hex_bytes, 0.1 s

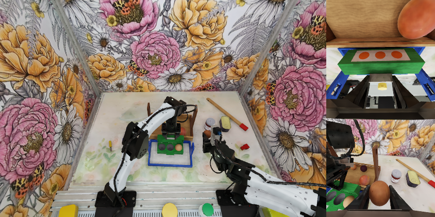R 231 690 387, -13 25 96, 99 -1 14, 41. L 44 778 412, 1 98 -22, 100 -2 -5, 46. Camera 889, 0 78 63, 100 0 0

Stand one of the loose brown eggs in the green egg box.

80080080080080080099180080080080080080086D
